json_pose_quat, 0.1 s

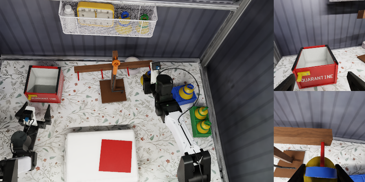R 530 -210 232, 87 14 -48, 16 -99 0, 52. L 415 289 159, 99 -14 0, -14 -99 -7, 92. Camera 2 -2 1205, 42 -13 -90, -6 -99 12
{"right": {"position": [0.530, -0.210, 0.232], "rotation": [0.041, -0.856, -0.069, -0.511], "gripper": 0.052}, "left": {"position": [0.415, 0.289, 0.159], "rotation": [0.022, 0.705, -0.074, 0.706], "gripper": 0.092}}

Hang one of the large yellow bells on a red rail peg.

{"right": {"position": [0.540, -0.209, 0.229], "rotation": [0.041, -0.858, -0.070, -0.507], "gripper": 0.011}}
